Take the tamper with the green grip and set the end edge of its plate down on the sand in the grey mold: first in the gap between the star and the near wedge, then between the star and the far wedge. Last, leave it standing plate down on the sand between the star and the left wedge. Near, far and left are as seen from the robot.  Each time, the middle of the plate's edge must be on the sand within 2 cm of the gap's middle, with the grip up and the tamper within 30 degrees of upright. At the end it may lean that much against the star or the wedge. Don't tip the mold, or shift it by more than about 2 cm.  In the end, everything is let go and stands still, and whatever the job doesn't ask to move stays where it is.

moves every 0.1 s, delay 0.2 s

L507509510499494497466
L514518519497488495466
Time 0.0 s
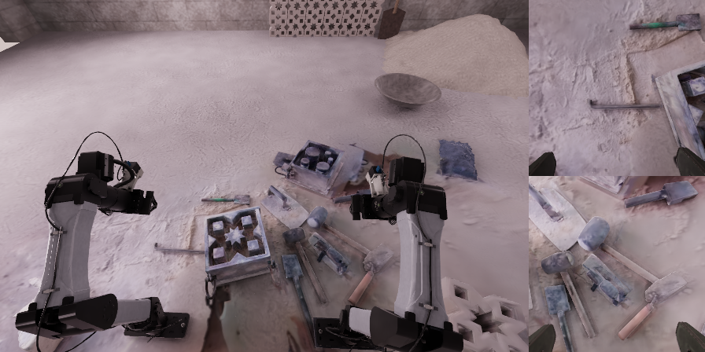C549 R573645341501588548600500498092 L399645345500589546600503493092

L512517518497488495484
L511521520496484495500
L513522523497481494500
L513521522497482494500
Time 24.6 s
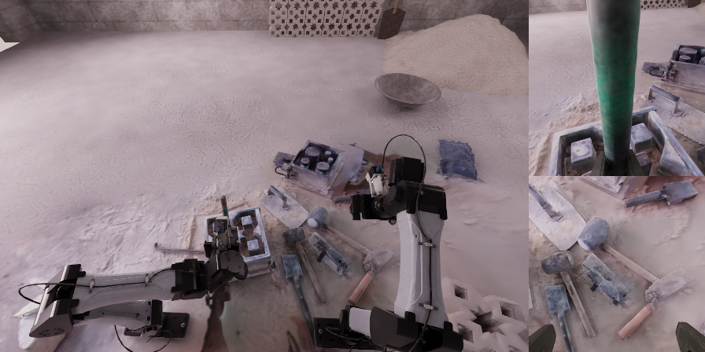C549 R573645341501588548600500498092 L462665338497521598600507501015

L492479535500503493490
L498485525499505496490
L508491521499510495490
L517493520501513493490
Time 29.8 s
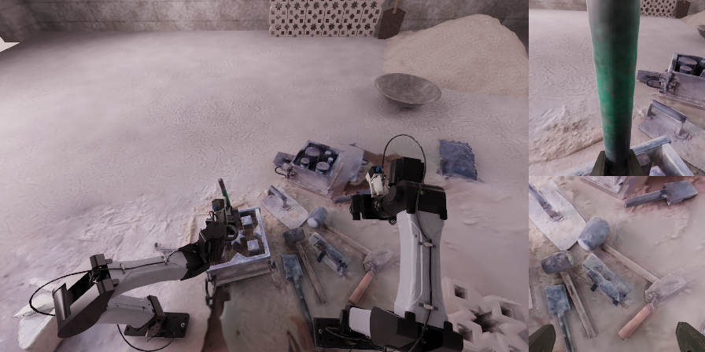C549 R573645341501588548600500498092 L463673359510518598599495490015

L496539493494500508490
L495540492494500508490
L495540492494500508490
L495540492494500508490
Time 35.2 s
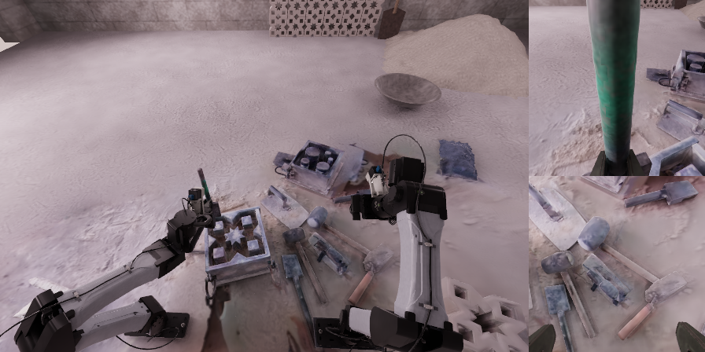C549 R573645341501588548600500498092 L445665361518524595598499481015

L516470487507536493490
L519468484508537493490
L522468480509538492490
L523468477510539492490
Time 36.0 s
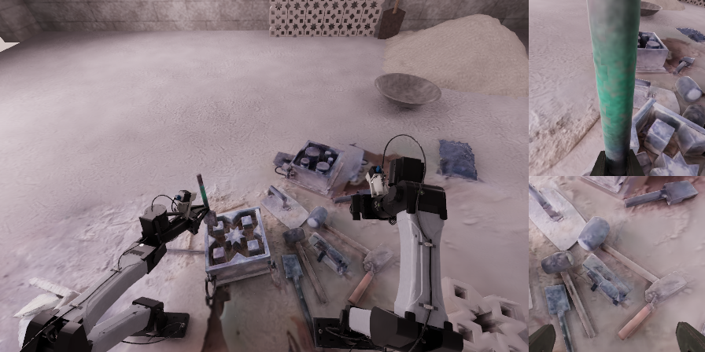C549 R573645341501588548600500498092 L443670357561527575579489440015

L521466474513539492490
L519461477515537492490
L517458480516535492490
L515455481518536491490
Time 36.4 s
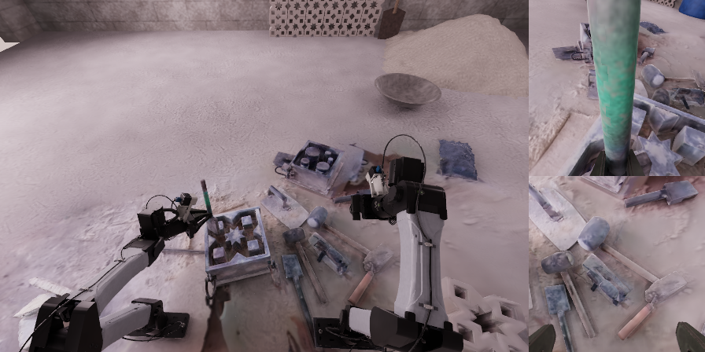C549 R573645341501588548600500498092 L446674353581526553558482421015

L514454480519538491490
L512460476517537491490
L510464474518533491490
L507463476519528489490
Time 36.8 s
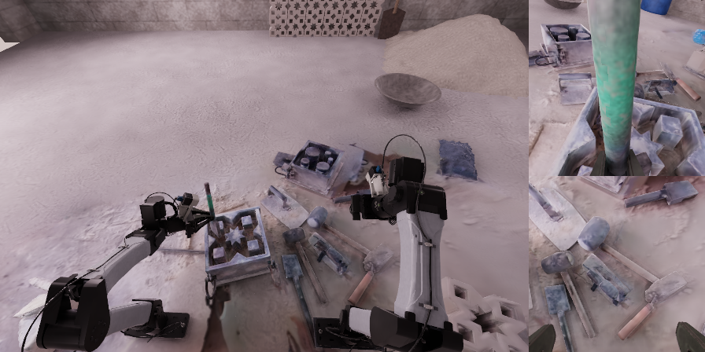C549 R573645341501588548600500498092 L448674351591524533537481409015

L506466479517523488490
L505468482514520487490
L505470484511517487490
L505473485509516487490
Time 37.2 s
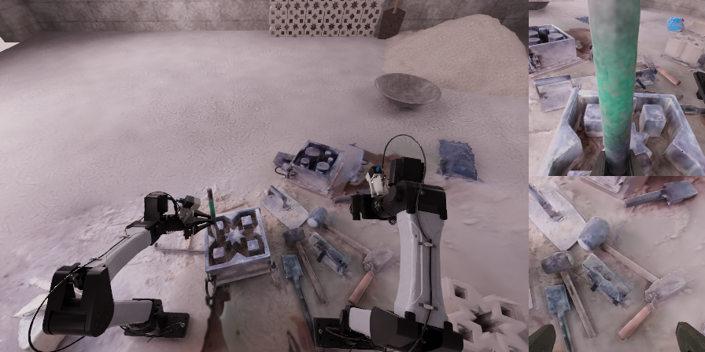C549 R573645341501588548600500498092 L449675348595523522525488404015

L504475485507514487490
L504476486505513486490
L503476488504512486490
L503476488502511487490
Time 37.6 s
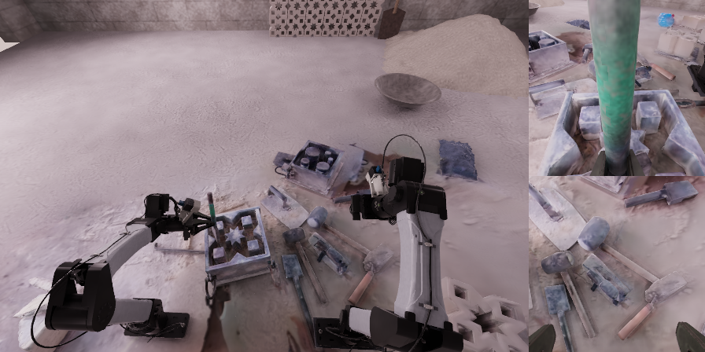C549 R573645341501588548600500498092 L449675347596522517519493402015

L503476489502510487490
L503476490501509487490
L503476490500509487490
L503476490501509488490
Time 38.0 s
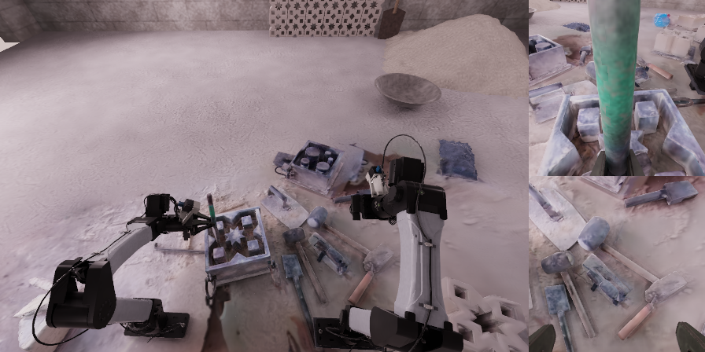C549 R573645341501588548600500498092 L449675346597521515517495402015

L503476490501508488490
L503476490503508488490
L503477490502507489490
L503480489501507490490
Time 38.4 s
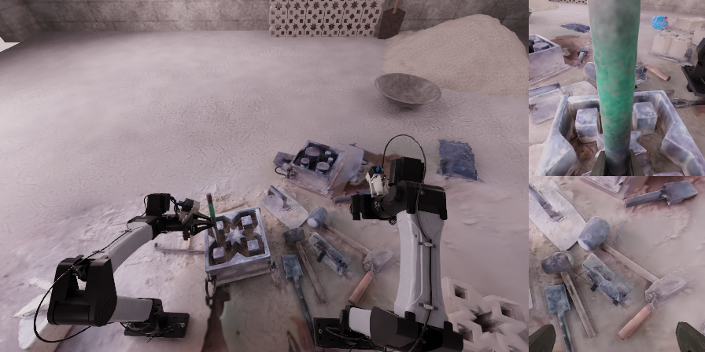C549 R573645341501588548600500498092 L449674347597519514516495401015

L502482490501506491490
L501484492502505493490
L501487494502504495490
L501490496502503496490
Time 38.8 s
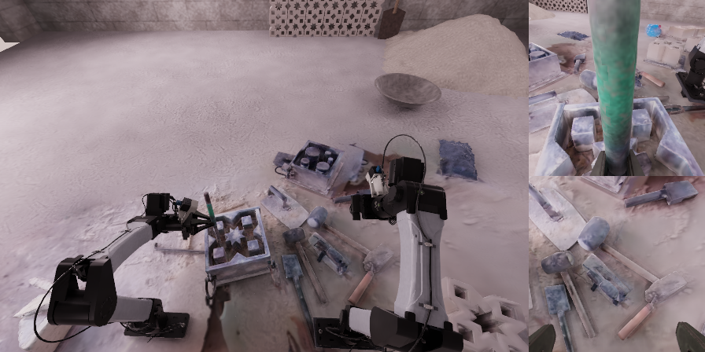C549 R573645341501588548600500498092 L450672345598514511512492401015

L501491497503502498490
L501493498503502498490
L501494498502501499490
L501494498
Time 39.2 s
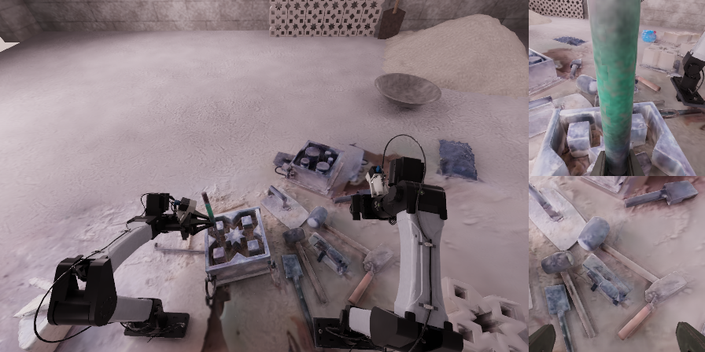C549 R573645341501588548600500498092 L450671345599511509510492401015

L501495498
L501497499
hold
hold
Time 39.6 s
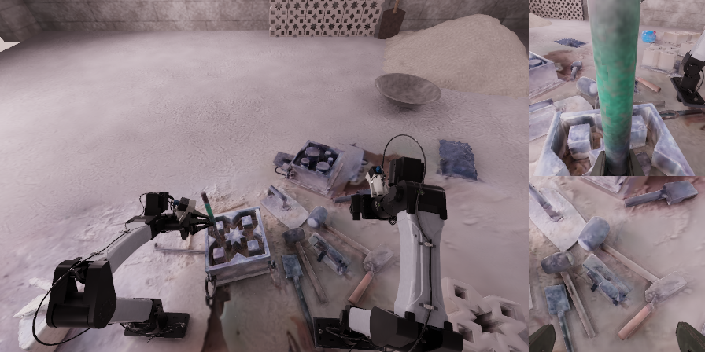C549 R573645341501588548600500498092 L450669344599511509510493401015

hold
L501502497
L502504495498502499490
L502505494497502499490
L503507494497502499490
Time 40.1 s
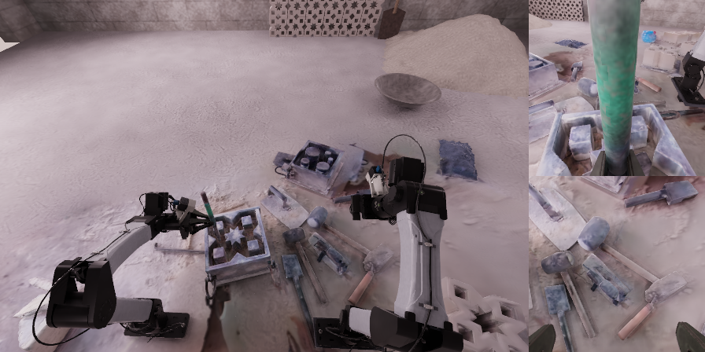C549 R573645341501588548600500498092 L450669345599511509510494401015

L503508496
L503511496497501499490
L502515495495500499490
L502519493492500499490
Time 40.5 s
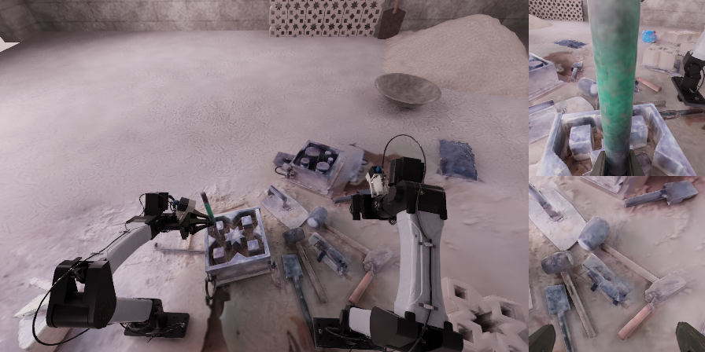C549 R573645341501588548600500498092 L450669345599511509510496401015

L503523491489501499490
L503523492490501500490
L503523493492501500490
L503526493492501500490
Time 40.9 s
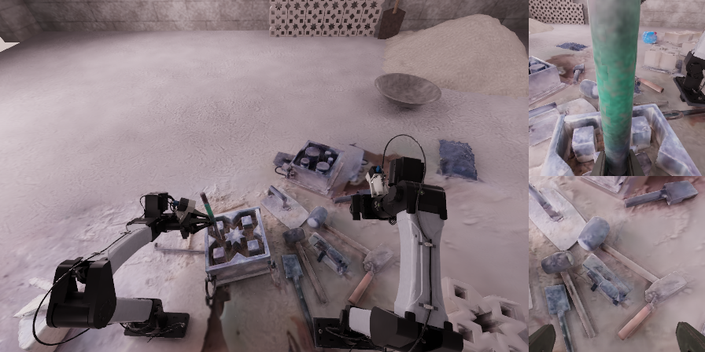C549 R573645341501588548600500498092 L450670345599509510510497401015

L503529492491500500490
L503529492490500500490
L503530492489500501490
L503529493489501501490
